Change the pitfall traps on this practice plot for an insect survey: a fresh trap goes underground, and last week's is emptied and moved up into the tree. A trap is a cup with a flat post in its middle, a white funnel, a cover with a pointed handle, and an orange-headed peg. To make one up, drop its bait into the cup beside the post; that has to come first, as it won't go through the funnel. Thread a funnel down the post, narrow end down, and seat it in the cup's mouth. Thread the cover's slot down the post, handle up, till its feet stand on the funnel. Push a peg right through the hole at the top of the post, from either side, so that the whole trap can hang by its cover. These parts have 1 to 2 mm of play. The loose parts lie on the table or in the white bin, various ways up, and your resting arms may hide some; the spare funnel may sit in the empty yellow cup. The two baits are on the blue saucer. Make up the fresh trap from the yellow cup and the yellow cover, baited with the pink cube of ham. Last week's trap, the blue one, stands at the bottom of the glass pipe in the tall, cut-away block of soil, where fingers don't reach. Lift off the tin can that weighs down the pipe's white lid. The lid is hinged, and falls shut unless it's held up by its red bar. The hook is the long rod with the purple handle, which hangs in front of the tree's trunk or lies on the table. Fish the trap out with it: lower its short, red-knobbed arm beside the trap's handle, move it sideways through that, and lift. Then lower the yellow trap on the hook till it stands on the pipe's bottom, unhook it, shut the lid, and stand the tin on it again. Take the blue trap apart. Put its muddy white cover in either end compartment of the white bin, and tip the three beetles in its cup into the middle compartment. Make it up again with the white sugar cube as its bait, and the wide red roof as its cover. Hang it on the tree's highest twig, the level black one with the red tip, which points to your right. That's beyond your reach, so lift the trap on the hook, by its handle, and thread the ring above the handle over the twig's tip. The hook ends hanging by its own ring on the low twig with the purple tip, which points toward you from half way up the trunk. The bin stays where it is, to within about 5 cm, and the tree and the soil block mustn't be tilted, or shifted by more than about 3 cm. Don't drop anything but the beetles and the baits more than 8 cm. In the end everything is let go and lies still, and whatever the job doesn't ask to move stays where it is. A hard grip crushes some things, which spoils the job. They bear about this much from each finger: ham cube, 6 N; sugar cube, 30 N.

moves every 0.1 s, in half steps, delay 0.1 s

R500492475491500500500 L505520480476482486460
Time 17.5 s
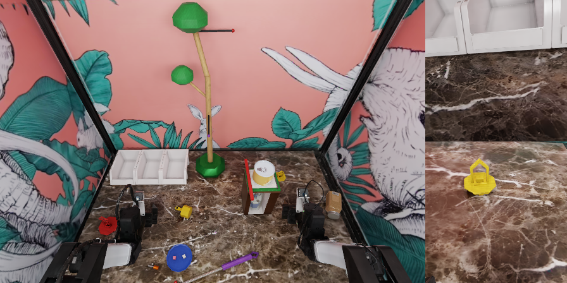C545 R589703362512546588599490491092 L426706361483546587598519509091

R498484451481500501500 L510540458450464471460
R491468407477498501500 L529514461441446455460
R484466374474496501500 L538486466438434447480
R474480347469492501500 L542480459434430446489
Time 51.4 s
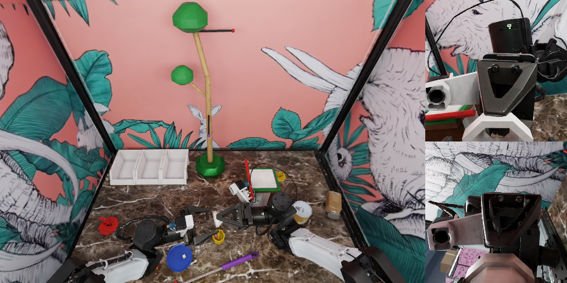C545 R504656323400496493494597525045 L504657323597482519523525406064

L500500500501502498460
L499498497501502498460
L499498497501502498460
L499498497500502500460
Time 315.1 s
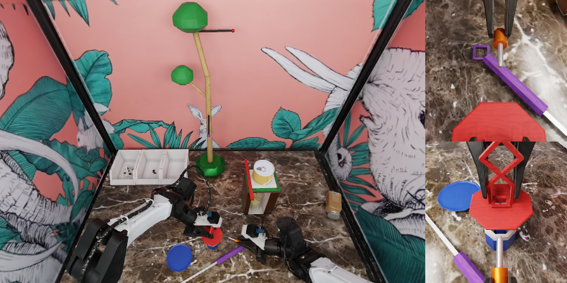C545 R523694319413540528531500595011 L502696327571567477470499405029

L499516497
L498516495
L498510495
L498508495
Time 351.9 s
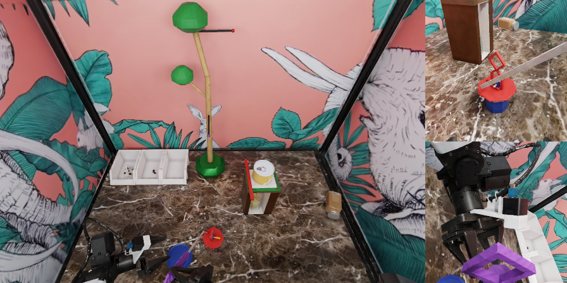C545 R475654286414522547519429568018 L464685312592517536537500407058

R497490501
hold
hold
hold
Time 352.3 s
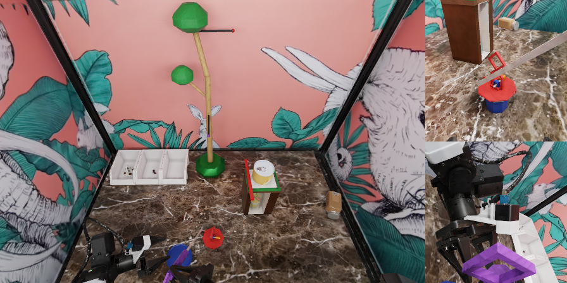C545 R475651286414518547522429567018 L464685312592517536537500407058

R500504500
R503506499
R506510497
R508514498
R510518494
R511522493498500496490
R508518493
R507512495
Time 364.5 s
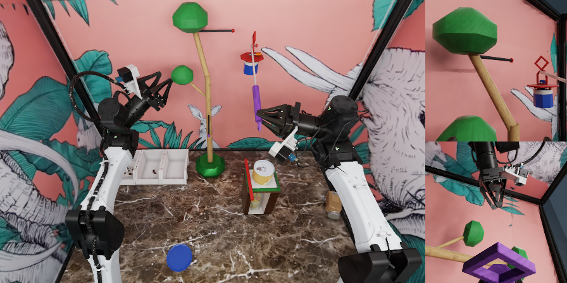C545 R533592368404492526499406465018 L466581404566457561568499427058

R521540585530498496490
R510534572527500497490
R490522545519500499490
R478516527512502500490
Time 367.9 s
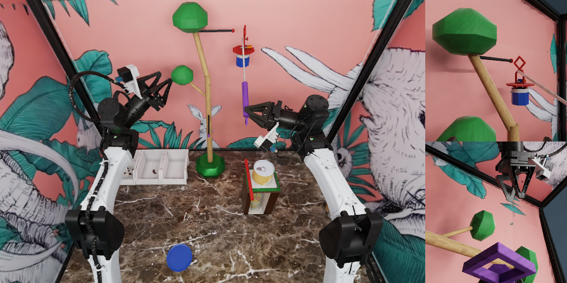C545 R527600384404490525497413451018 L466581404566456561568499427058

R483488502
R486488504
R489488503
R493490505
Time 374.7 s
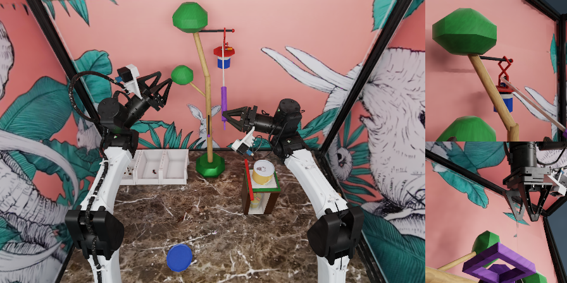C545 R511606385403490524497414450018 L466581404566456561568499427058

R503490490
R502492492
R502496497
hold
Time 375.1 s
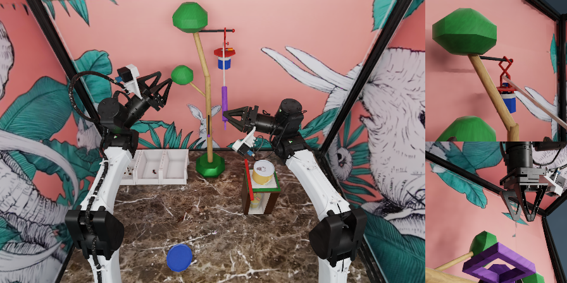C545 R511604384404489524497413450018 L466581404566456561568499427058

R501504503
R501504503
R501504503
R499504502
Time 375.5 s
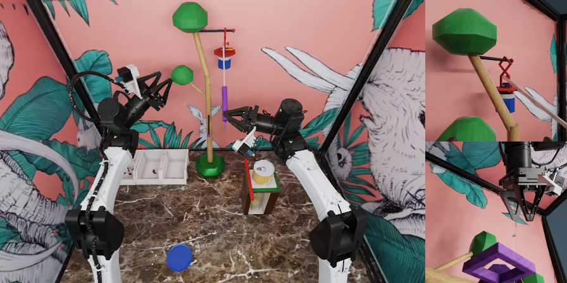C545 R511604384404489524497413451018 L466581404566456561568499427058

R499504502
R499504502
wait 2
R496502502
R491502504
R486502504
R484502505
R481502505
R483502506
R483504509
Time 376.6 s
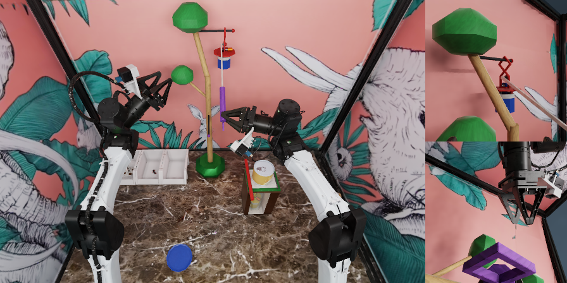C545 R509604383403489524498413451018 L466581404566456561568499427058

R482506511
R481508512
R479510513
R478512515
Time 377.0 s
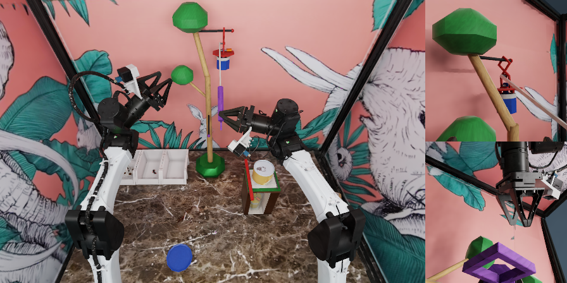C545 R507603382404489524498413451018 L466581404566456561568499427058

R479512513
R479512513
R480512511
R482512511
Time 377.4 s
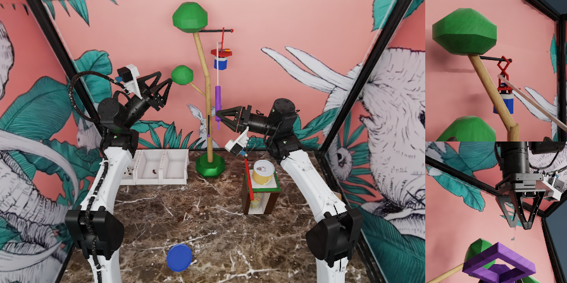C545 R505603382404489524498413451018 L466581404566456561568499427058

R486514513
R490514513
R491516516
R493516517
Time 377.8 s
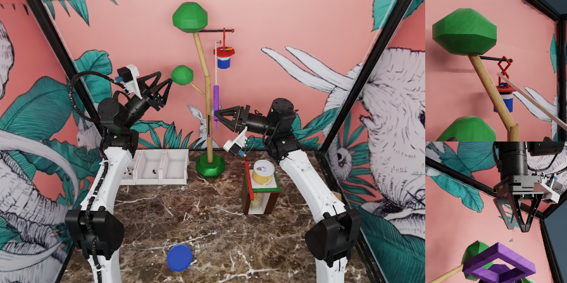C545 R504602382404488524498413450018 L466581404566456561568499427058

R493518517
R492518514
R495514509
R498504503
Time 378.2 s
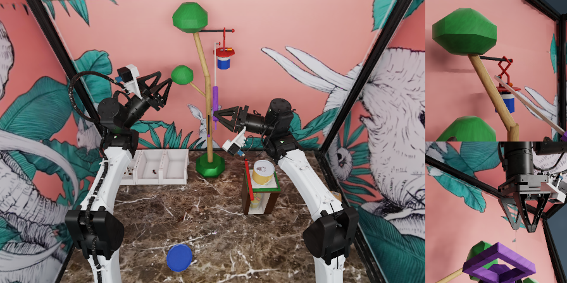C545 R504605384404489524497413451018 L466581404566456561568499427058

R501496498
R502492497
R501496498
R501496498
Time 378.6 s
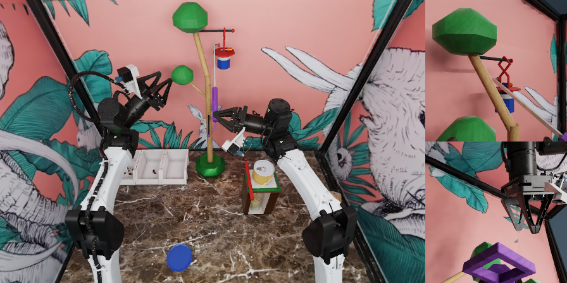C545 R503605384403490524497413451018 L466581404566456561568499427058

R501496498
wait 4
R501496473503500499490 L508532482494506515500
R502492448506502501490 L517564462486510529500
R502492423 L524604438474514542500
R502474403507500504490 L521620418470516552500
R521462386507500508490 L516630408466518556500
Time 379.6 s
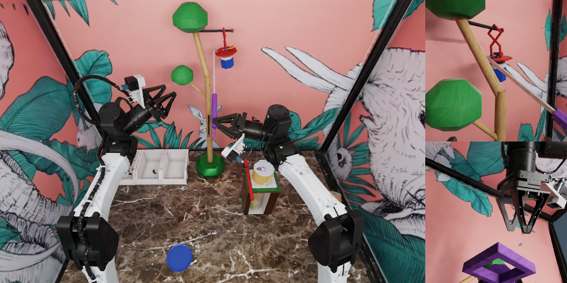C545 R503608379404492525495412453018 L469593399573473563564498424058

R538466377506502510490 L513644408462518559500
R550478411481516533490 L515648409461520556500
R553480447459528555490 L516652410459520552500
R536500497443536569490 L516626424466518543500
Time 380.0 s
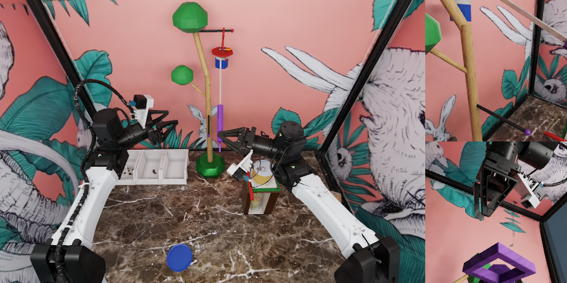C545 R507607362405487529499410457018 L470610385580504559560501420058

R519516531433540573490 L516598435474516534500
R513524546431542573490 L511562456485512522500
R513530546430542575490 L511536472493510512500
R516534546432542574490 L509518484499508506500
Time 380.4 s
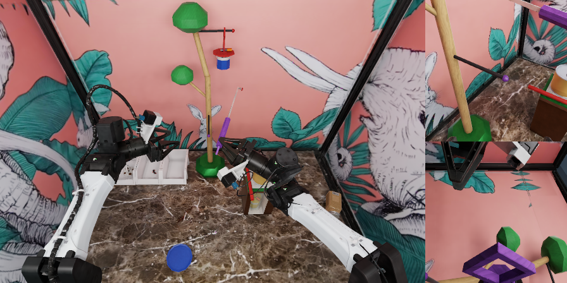C545 R507614364418476552521403488018 L471623376581524554556498417058

R516540546432542574490 L506508490501506503500
R515550547432540574490 L507504492502506504500
R513560546432540572490 L507502492
R509570544430540571490 L507500492
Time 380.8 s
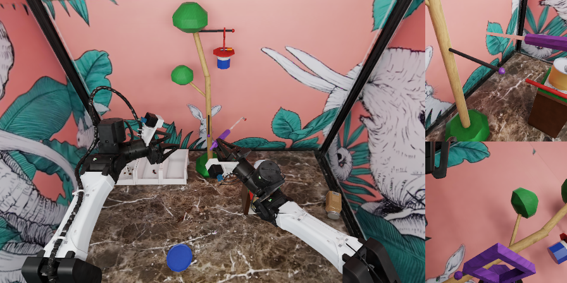C545 R504620369438474574551415512018 L471624376581526553555499416058

R509576542427538569490 L506498494
R504578541426538566490 L505496496
R503572539426538566490 L504496498
R501570535428538567490 L502496497
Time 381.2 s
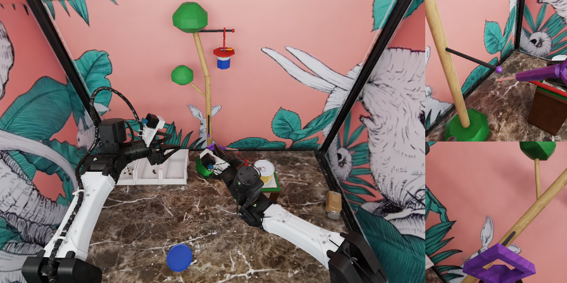C545 R502631375458488590576441527018 L472625375581527551553500415058

R499578530427538564490
R498578524427536560490
R497576517430534555490
R500556521446528547490
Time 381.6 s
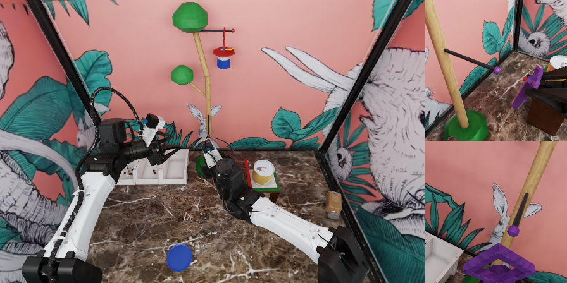C545 R499637379474509596593476527017 L472625375582526551553500415058

R501538523459524539490
R504530530473516524490
R505526535482510515490
R507522529489506507490
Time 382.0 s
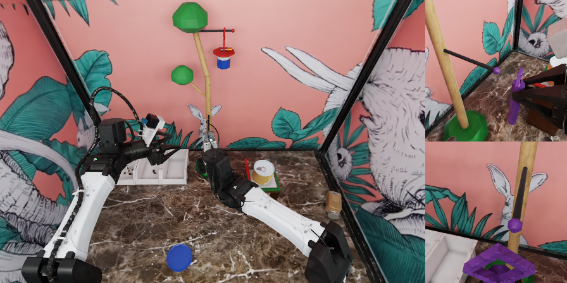C545 R497640383481523595598497520018 L472624375582526551553500415058

R508518527493504505490
R506512522495502504490
R504506521
R503504515
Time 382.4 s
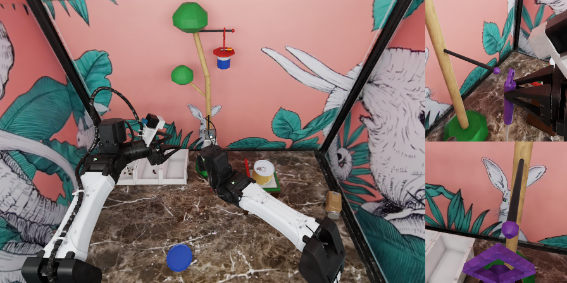C545 R498642386483526595598498518018 L472624375582526551553500415058

R502504513
R501504510
R501504507
R501504507
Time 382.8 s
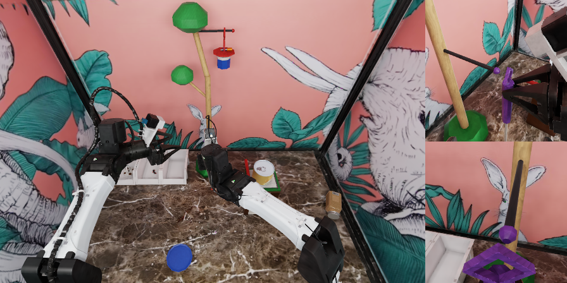C545 R498642387483526595598498518018 L472624375582526551553500415058

R502504508
R501504507
R502502505
hold
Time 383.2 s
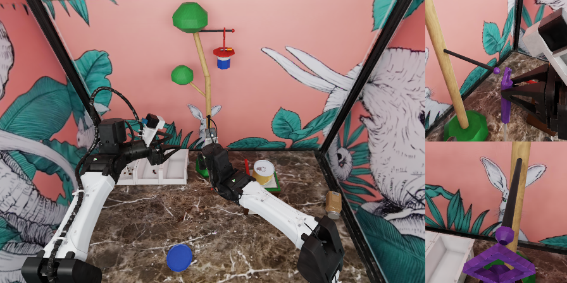C545 R499643388483527595598500518018 L472624375582526551553500415058

R498496499
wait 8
R501496503
R499496506
R500496509
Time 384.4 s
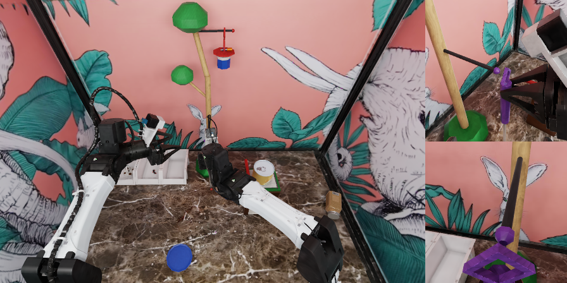C545 R498643388482527595598501518018 L472624375582526551553500415058

R500500509
R500506512
R502510513
R502510513
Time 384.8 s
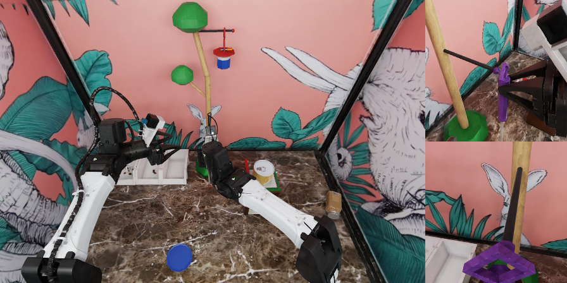C545 R498641389482525595598502518018 L472624375582526551553500415058

R502512513
R502514513
R501516514
R501516514496498495490
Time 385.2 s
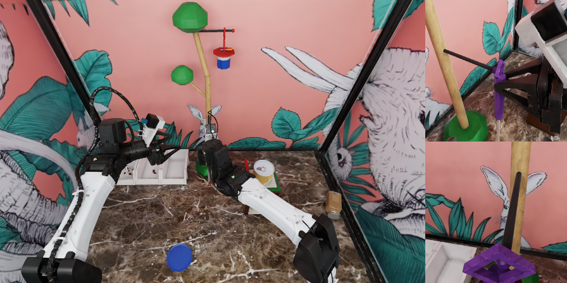C545 R498640391482524595598502518018 L472624375582526551553500415058

R503516515496498495490
R504516514496500495490
R501512514
R501510510
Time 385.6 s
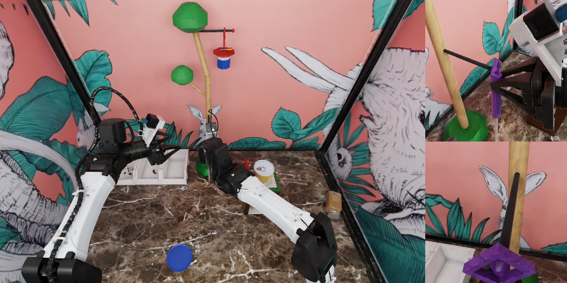C545 R498641393482525595598502518018 L472624375582526551553500415058

R501510507
R499510502
R500510500
R502510501
R502510501
R502510501
R502510501
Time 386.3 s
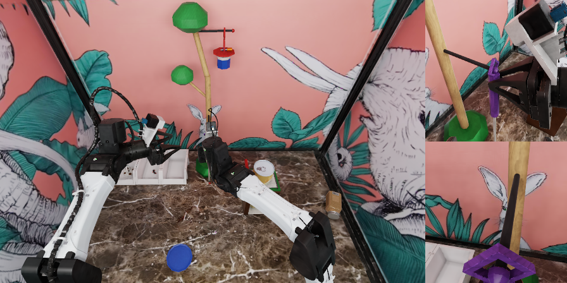C545 R498641394482525595598502518018 L472624375582526551553500415058

R502508501
R500506500
R500506500
hold
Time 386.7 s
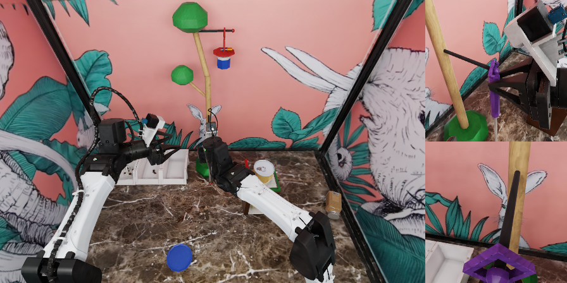C545 R498642394482526595598501518018 L472624375582526551553500415058

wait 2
R500500504
R500502509
R498500515
R499498518
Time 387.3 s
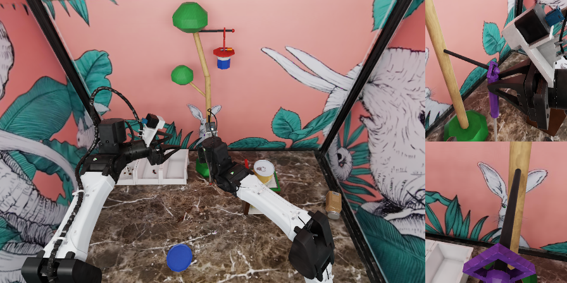C545 R498642394483526595598501518018 L472624375582526551553500415058

R500496512
R501498510
R500500512
R499500511
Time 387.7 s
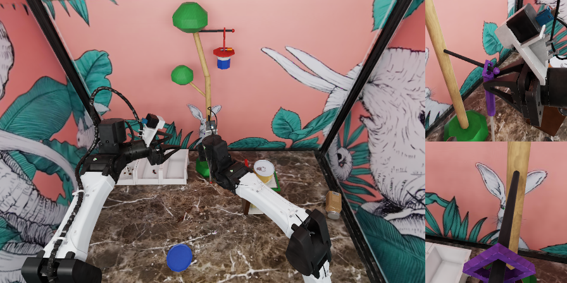C545 R498643397483526595598501518018 L472624375582526551553500415058

R500504509
R500508504
R499506502
R499504502
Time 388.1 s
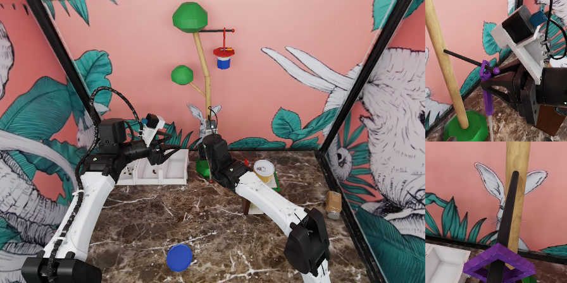C545 R498643398483527595598501518018 L472624375582526551553500415058

R499504502
R499504502
R499504502
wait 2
R499504502
R497504501
R497504501
R500506500
R500506500
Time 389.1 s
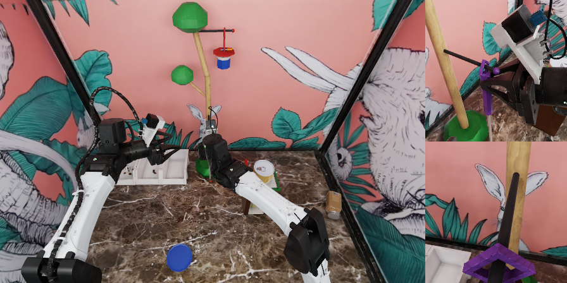C545 R498643399482526595598501518018 L472624375582526551553500415058

hold
hold
hold
R498498499500500500533
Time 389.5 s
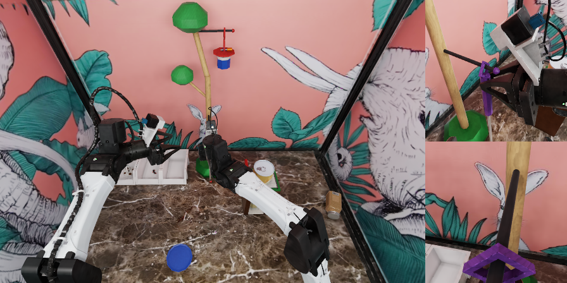C545 R498644399483526595598501518018 L472624375582526551553500415058

R498498499500500500533
R500498500500500500525
hold
hold
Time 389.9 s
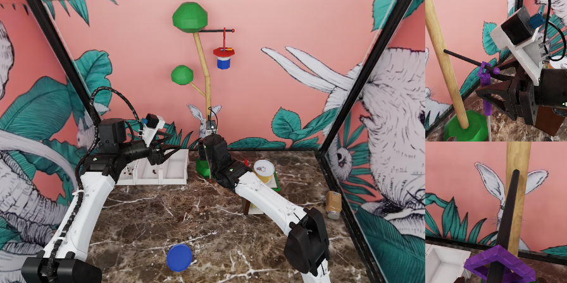C545 R498644399483526595598501518049 L472624375582526551553500415058

hold
R503494483
R507488467
R513484445502502501500
R524460426
R521426411509502508500
